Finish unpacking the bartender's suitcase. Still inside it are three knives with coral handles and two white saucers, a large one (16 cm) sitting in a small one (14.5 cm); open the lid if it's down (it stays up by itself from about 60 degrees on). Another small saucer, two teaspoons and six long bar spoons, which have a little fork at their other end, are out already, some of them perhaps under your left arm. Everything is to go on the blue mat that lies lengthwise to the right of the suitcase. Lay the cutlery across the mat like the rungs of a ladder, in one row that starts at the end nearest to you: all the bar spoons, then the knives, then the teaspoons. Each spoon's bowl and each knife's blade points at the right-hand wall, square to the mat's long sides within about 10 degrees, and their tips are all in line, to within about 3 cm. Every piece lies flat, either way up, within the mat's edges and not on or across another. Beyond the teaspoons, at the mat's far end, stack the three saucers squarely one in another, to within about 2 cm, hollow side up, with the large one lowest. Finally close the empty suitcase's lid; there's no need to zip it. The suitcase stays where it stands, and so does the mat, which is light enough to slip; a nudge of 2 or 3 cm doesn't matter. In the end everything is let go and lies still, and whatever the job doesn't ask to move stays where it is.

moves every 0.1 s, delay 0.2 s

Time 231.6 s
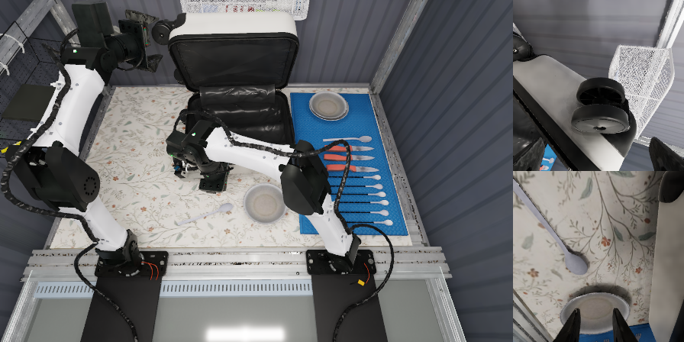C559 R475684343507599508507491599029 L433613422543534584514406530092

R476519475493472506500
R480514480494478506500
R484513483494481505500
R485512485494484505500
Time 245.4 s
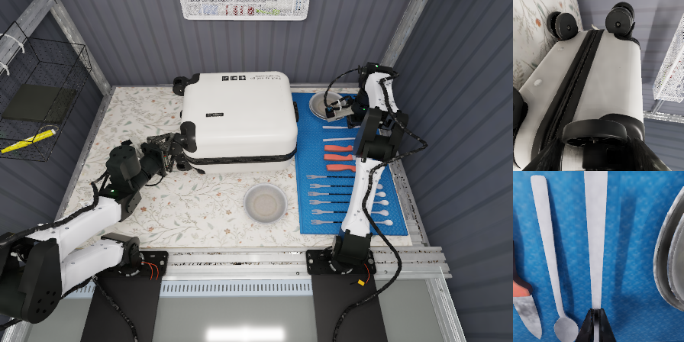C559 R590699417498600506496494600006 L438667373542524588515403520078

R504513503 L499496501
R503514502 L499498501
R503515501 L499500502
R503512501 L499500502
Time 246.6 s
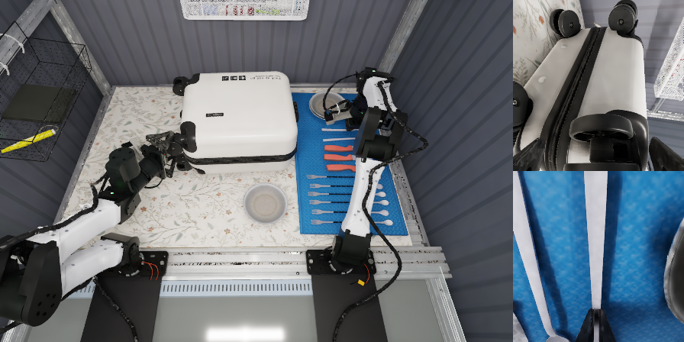C559 R591704418499600507497493600006 L438668372543524587515403520092

R501504500
hold
hold
hold
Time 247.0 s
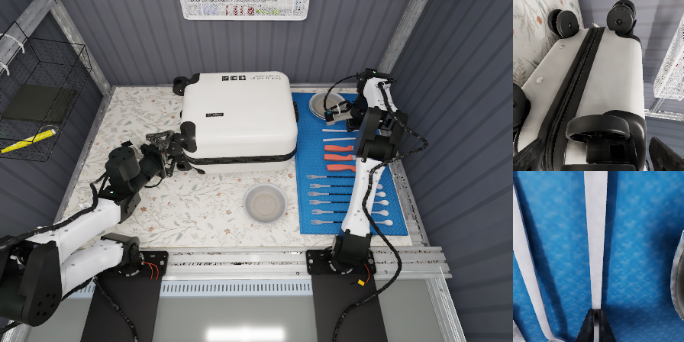C559 R591705418499600506498494600006 L438667373543524587515403519092

hold
R500499501500500500521 L499499497
R499499501500499500521 L499498495
R500493500500499500516 L498495483
R500486500 L496494471
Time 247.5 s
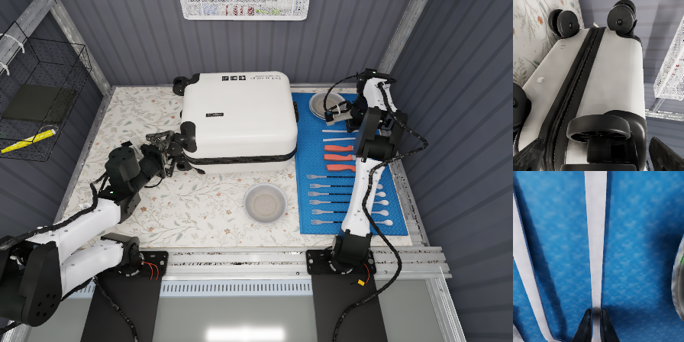C559 R591705418499600506498494600017 L438667372543524587515403519092

R500481501 L495495460
R499479498 L495506454495500501500
R498483495 L496510460494500501500
R495486485497498501500 L498513475490499502500
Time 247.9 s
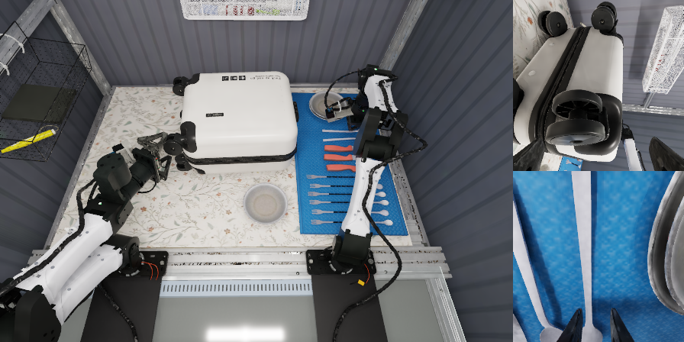C559 R592701420500600510498490600025 L436659364543517589514402512093

R491486477497496501500 L498513489486499502500
R487484466499493500500 L498508497489499502500
R484470466506491499500 L499502499494499500500
R484462469512490497500 L500508499495499500500
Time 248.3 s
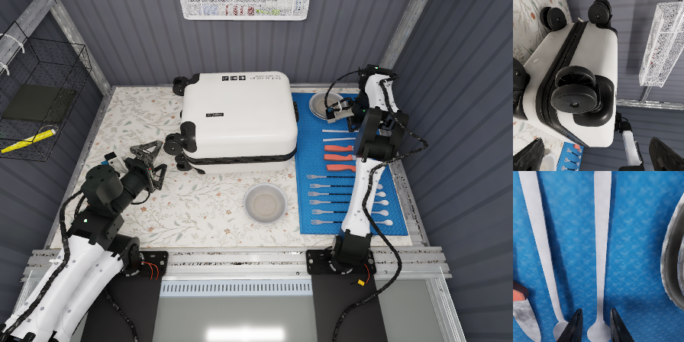C559 R591702415499600503498497600025 L436656356543519588515402514093

R482464473516489497500 L500510500496499500500
R483474482514490497500 L500508500497499500500
R482483481513490497500 L500506501
R481487480513491497500 L500506501
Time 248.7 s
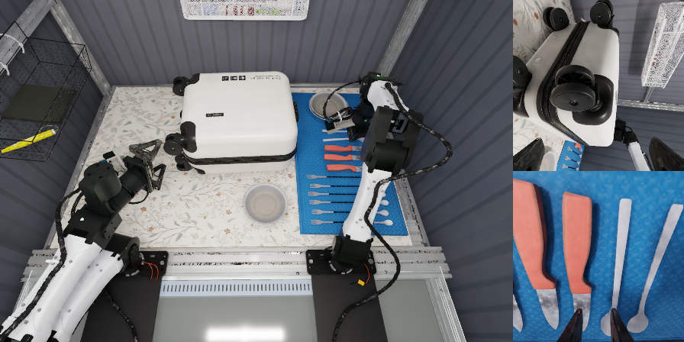C559 R586695400499600506491494599025 L435656355543521588516403516093

R481487475513491498500 L500505500
R479483475514491498500 L501504500
R479483477516491497500 L501503500
R477486475515492498500 L501503500
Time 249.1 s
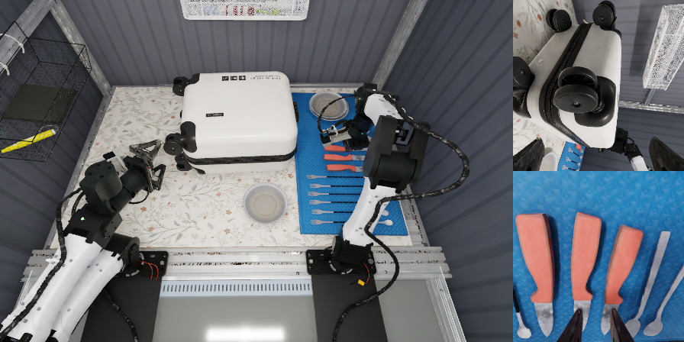C559 R581694389500599512485488598025 L435656356542523588515403518093

R475489474514492498500 L500503500
R475490475514493498500 L500503500
R475491476514493498500 L500503500
R473492476514494498500 L500502500
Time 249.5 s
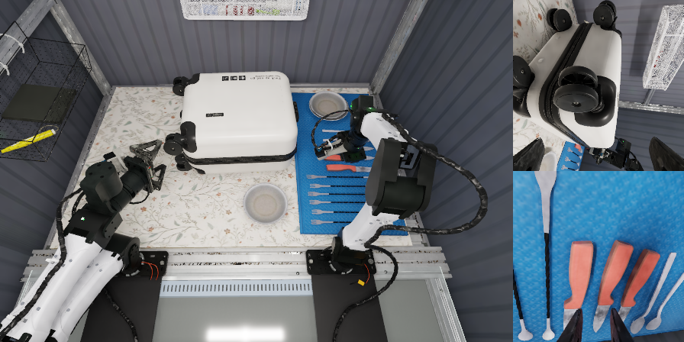C559 R575693377501598522478479595025 L435656356542523588515403518093

R472493476514496499500
R472494477513497499500
R471495477513498500500
R470496478513499500500
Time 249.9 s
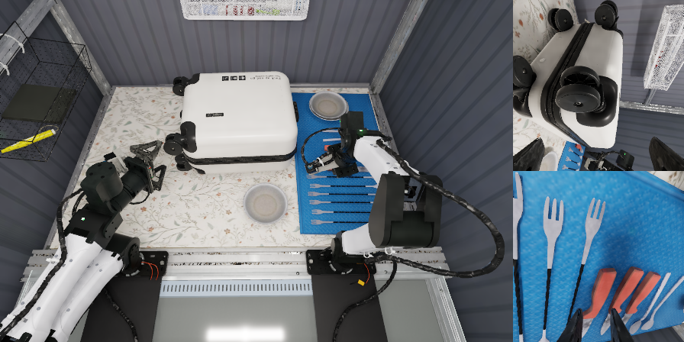C559 R566692367500595531470470591025 L435657356542523588515403518093

R470497478513500501500
R470498479513501502500
R470498479513502503500
R471499481512503503500
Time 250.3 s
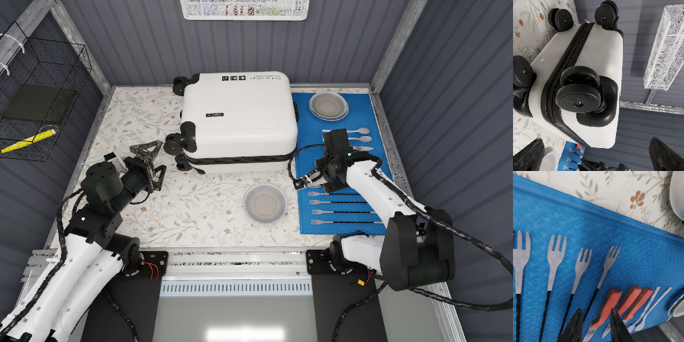C559 R555692357499592540465462586025 L435657356542523588515403518093

R471499480513503504500
R472499479513504505500
R475499481513504506500
R476499481513505508500
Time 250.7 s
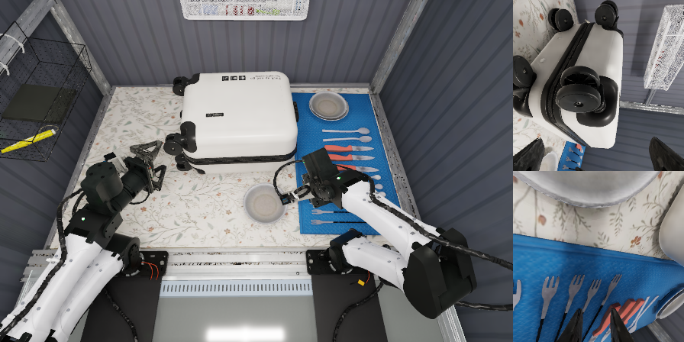C559 R545694348495588548462454580025 L435657356542523588515403518093

R476500480513505509500
R479499483512504508500
R479498482513504510500
R478498480514504512500
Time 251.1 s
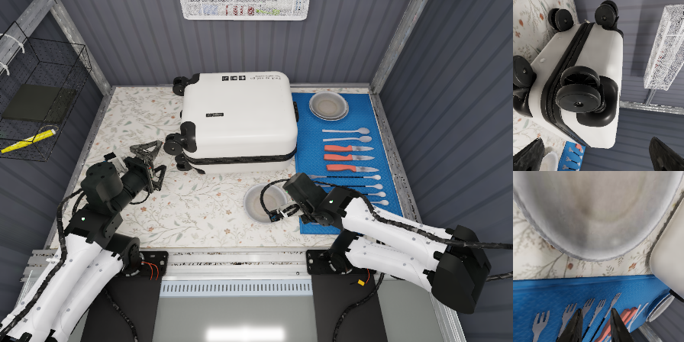C559 R535695339490583555460446574025 L435657356542523588515403518093

R482499483512504511500
R483498482512505513500
R484497483513505515500
R487499485511503512500
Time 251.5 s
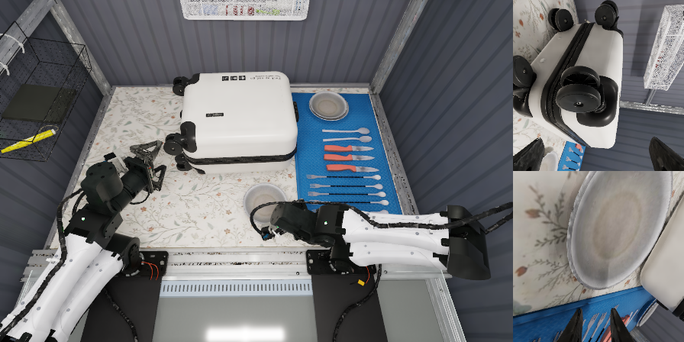C559 R528696331481576562460437566025 L435657356542523588515403518093

R491500488510504512500
R492497491509504514500
R490499488509501513500
R492500490507501513500
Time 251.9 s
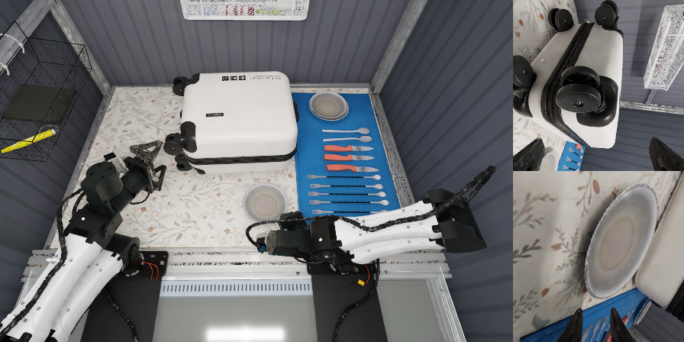C559 R524697324475570567463429560025 L435657356542523588515403518093

R493500494506502512500
R493500496505502511500
R494499497505501510500
R494499501504501509500
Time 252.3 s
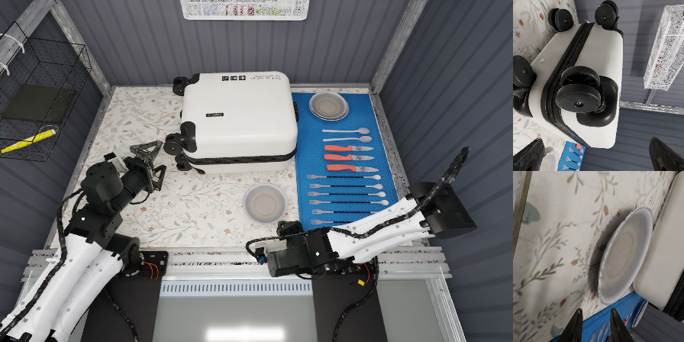C559 R522699320470565570465424555025 L435657356542523588515403518093

R494500505503501508500
R494500508503501507500
R494499508503501505500
R495498506503500504500
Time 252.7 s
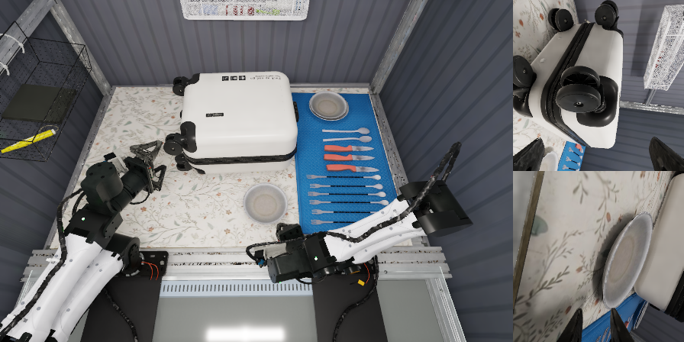C559 R521700319468563571468422554025 L435657356542523588515403518093

R496497504503500504500
R497497503503500503500
R498497503503500503500
R499497503503500503500
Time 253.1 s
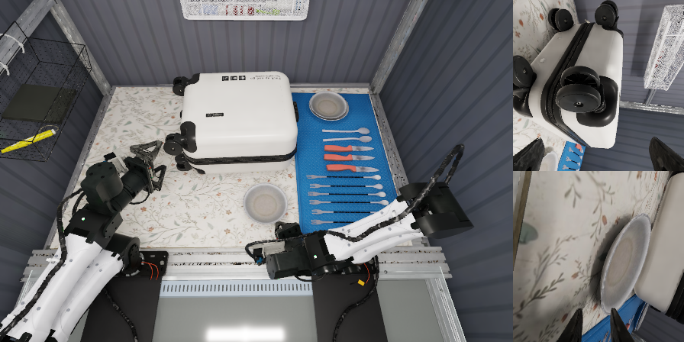C559 R520701320467562571470422554025 L435657356542523588515403518093

R499497503503500503500
R499497503502500503500
R499497502
R499497501
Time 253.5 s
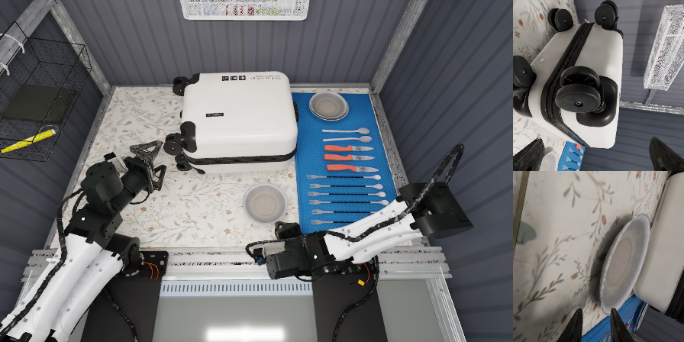C559 R520701320466561572470421553025 L435657356542523588515403518093

hold
hold
hold
hold
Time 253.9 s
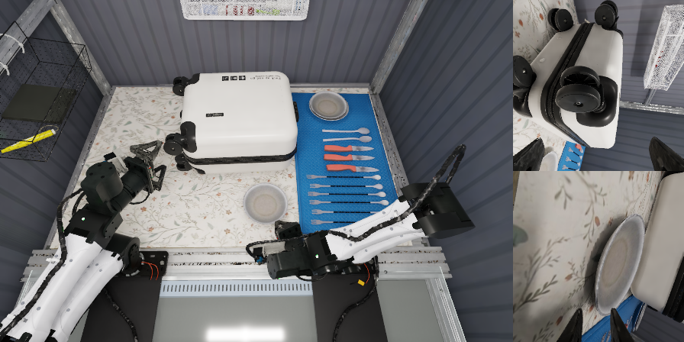C559 R519700321465559572472420552025 L435657356542523588515403518093

R500501501
R499501502
R498502503
R496503504
R495505504
R494506504
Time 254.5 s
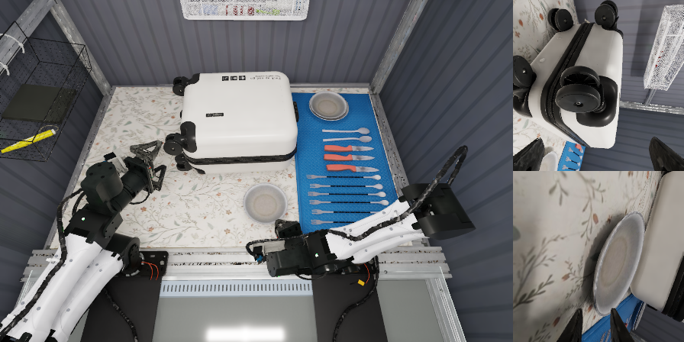C559 R519700322466559573472419552025 L435657356542523588515403518093

R493507502
R493507502
R492507501498498500500
R492507500497498500500
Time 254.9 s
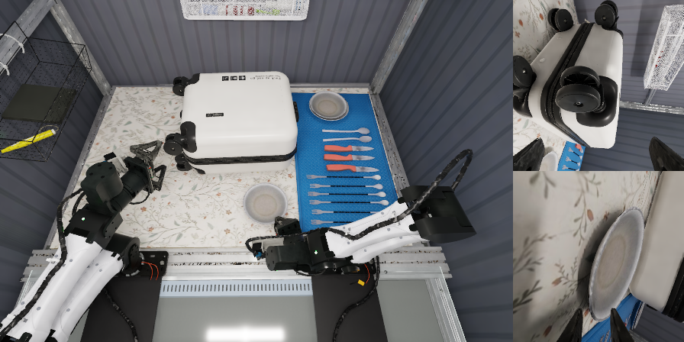C559 R519701324467558575473418551025 L435657356542523588515403518093

R491506500497497501500
R492506500497497501500
R493505498497497501500
R493504496497497501500
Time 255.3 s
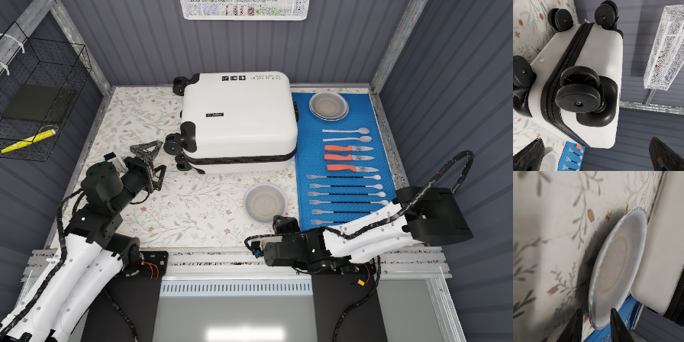C559 R518702326468558575472418551025 L435657356542523588515403518093

R494504495496498501500
R495504496496498501500
R496504496496498501475
R496504496497498501475
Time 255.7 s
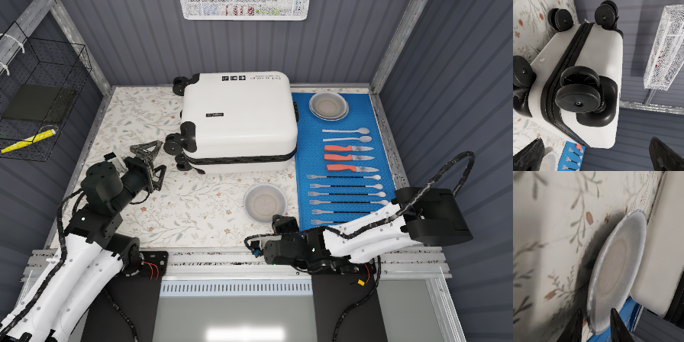C559 R518702326467557575472418550025 L435657356542523588515403518093

R497503496497498500490
R497501498
R497500498
R497500498
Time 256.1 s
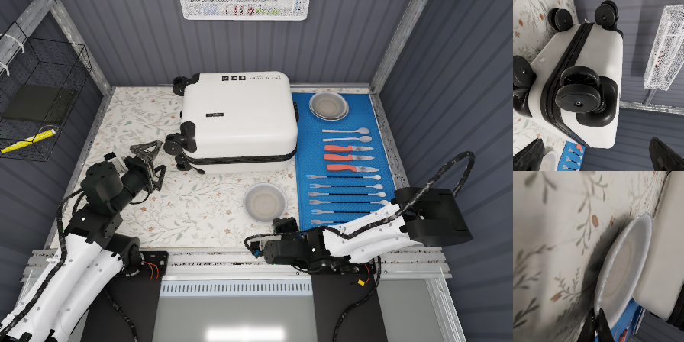C559 R518703326466559573471419551004 L435657356542523588515403518093

R497493498
R497486498
R498473498
R499462500
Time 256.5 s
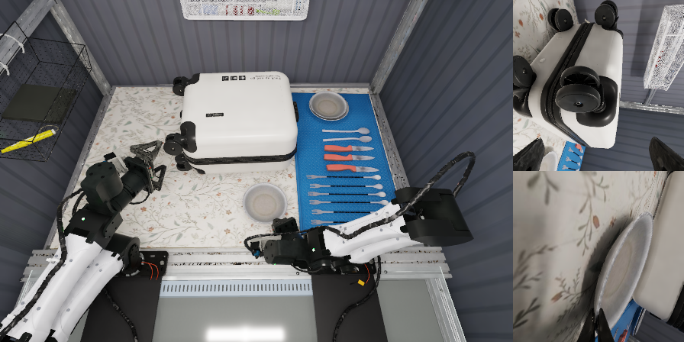C559 R517703326466560572471420552004 L435657356542523588515403518093

R500467503503502500497
R504479505504503498497
R507492505504503496497
R506493505504503498497
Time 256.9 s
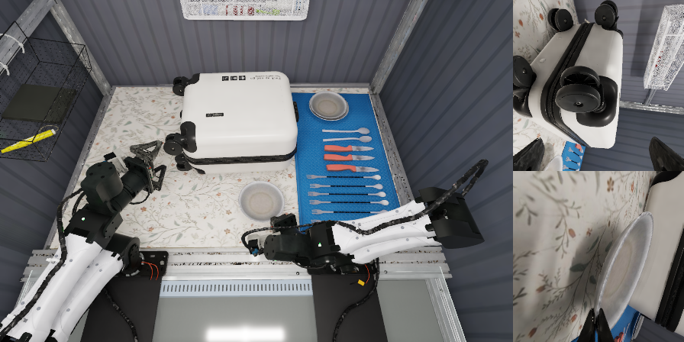C559 R515695324462561569473421555004 L435657356542523588515403518093

R502491505504503500497
R500489505504502502497
R499489505504502502497
R498490504504502503497
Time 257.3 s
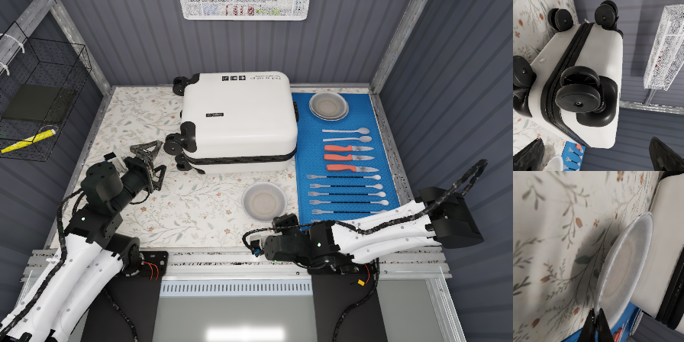C559 R517696324465563570469422555004 L435657356542523588515403518093

R499492504503502502497
R500495503
R501498502
hold
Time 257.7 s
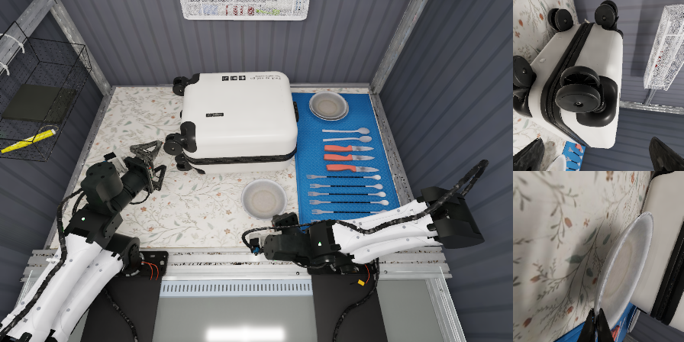C559 R517694325465560572471420553004 L435657356542523588515403518093

hold
hold
hold
R510496499496504497497
